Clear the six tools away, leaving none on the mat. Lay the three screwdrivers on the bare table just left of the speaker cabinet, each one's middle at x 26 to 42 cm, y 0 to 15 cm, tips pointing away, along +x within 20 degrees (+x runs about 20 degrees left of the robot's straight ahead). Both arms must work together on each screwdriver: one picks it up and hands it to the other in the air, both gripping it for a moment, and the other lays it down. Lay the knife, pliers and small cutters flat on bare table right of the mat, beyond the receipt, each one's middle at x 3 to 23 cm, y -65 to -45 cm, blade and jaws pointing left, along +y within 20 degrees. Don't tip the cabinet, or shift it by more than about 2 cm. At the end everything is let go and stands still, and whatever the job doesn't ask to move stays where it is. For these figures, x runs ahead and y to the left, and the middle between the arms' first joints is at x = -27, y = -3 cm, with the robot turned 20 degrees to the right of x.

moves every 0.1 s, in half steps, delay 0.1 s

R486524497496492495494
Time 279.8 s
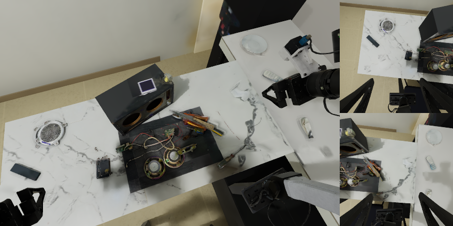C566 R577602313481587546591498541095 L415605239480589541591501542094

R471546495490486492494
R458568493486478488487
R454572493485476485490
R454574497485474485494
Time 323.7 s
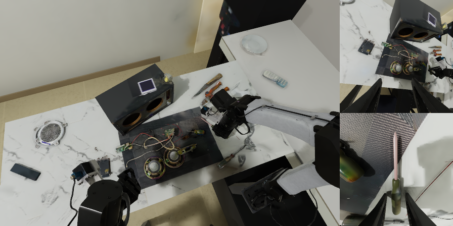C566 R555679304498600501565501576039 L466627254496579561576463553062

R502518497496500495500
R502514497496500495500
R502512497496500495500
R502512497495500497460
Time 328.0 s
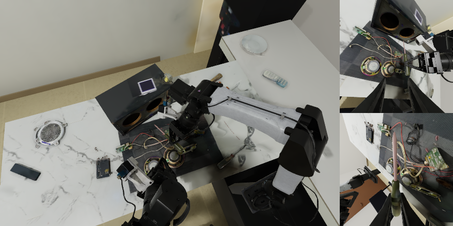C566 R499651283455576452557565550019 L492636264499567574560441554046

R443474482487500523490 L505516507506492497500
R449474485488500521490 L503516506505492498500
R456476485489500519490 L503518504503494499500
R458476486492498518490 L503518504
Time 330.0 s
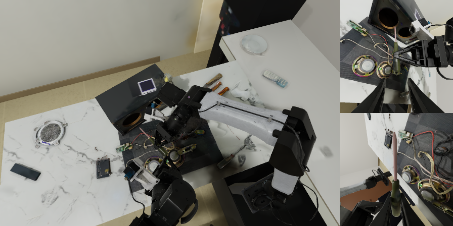C566 R487647279445564446548577543019 L495638265497564577556437554046

R504506500
R504504500
R504502500
hold
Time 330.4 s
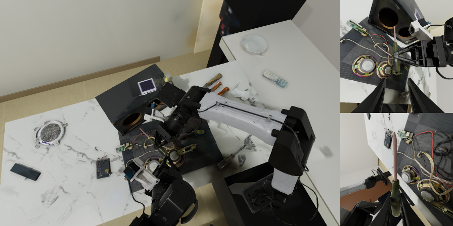C566 R487647279446564446547577543019 L495638265497564577556437554046

hold
L499512518497498501500
L497522530496496500500
L498522536
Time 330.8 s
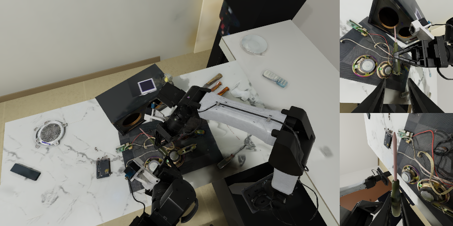C566 R487647279446564446547577543019 L494641266495565576556439556046

L500510537
L507498536504500493500
L510494535505502491500
L510494531504502493500
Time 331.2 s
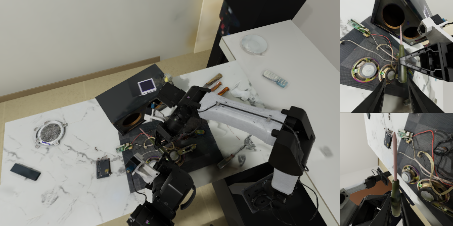C566 R487647279446564446547577543019 L493646270493567574555441559046

L511490529506504494500
L513486526506504494500
L511486525506504494500
L510488526504502493500
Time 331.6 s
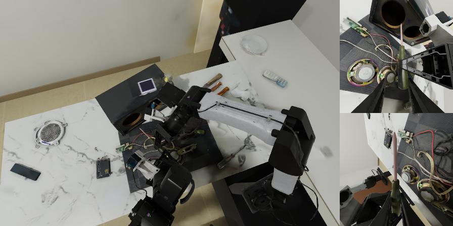C566 R487647279446564446547577543019 L493648272493567574556441559046

L510490528504502493500
L510488524504502493500
L510484519506504494500
L510480515506504494500
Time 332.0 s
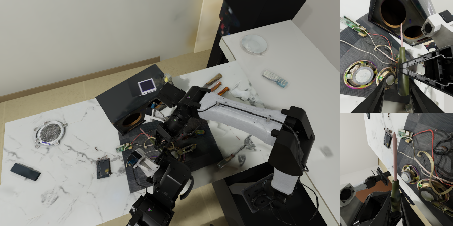C566 R487648278446564445548577543019 L493649274493567574555440559046

L508480514506502494500
L508482511503502495500
L508484511503502495460
L506484510503502495460
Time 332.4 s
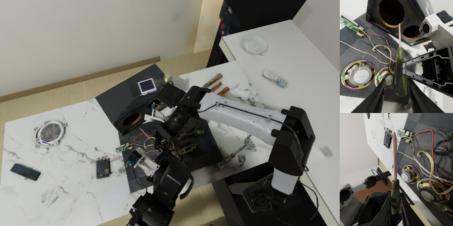C566 R487648278446564445548577543019 L493648275494566575555439558026

L505488507502502497475
L501494503500500500484
L501494503500500500484
L501494503500500500484
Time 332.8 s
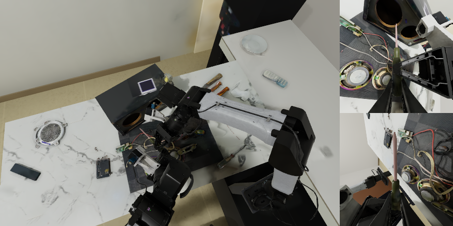C566 R487648278446564445548577543019 L494648276496566575554438557018

L501496503
L499496502
L499496502
L499496502
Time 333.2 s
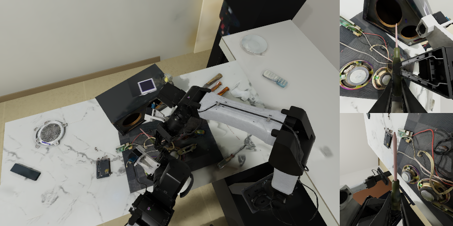C566 R487648279446564445548577543021 L494647276496566575554439557018

hold
L500496500
L500496500
L499496502
hold
hold
L499496502
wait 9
R499500502502500501528
R499500502502500501528
R500500500500500500523
R498496495 L500506496
R498494495 L499512493
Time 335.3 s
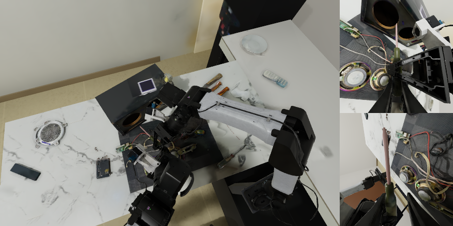C566 R488649279447566447548575545046 L494646277496565576554438556018

R498494495 L499512493
R513476510 L499512493
R529458525 L499512493
R552452526496512495500 L479512488495500502490
R566452525496522491500 L460514485493500505490
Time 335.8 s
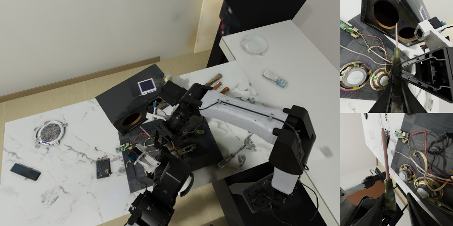C566 R491646283446566448550575543046 L494646277496565576554438557018

R568470506495530484500 L435512482490502510490
R563486494497536477500 L422506480487504511490
R542502494498530478500 L438508479487508511490
R537512500498532478500 L439514478484510512490
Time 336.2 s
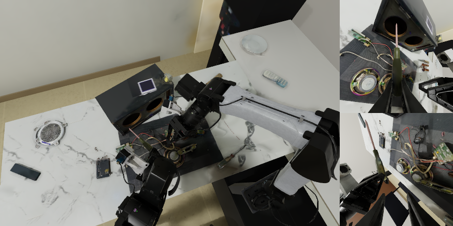C566 R502642282445569453562571533046 L481646275490566574554441560018

R534514505500536479500 L437520474481512514490
R532514504502534480500 L441520474482512513490
R534508505502536480500 L437518474482512513490
R534506510504538481500 L438518472482514513490
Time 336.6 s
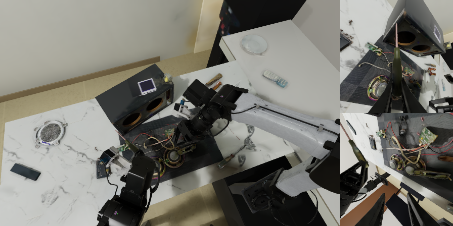C566 R508644281446575461573565523046 L470646273486570570558448563018

R532510509501534482500 L446518474483512511490
R535510508502536480500 L440520476482512513490
R537512507503538479500 L437520477480514512490
R536512506502534480500 L443520480483514511490
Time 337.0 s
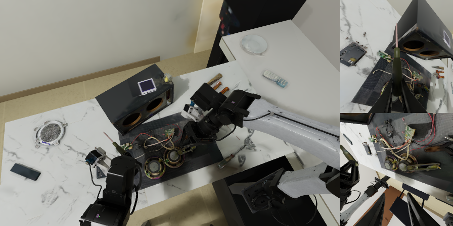C566 R515646280449580469582556509046 L456648271481573565561456566017

R538510505503536479500 L442522481482514513490
R538512505501538478500 L443524487482516513490
R537514504500534479500 L449522490483514511490
R538516501501536478500 L442528497481512510490
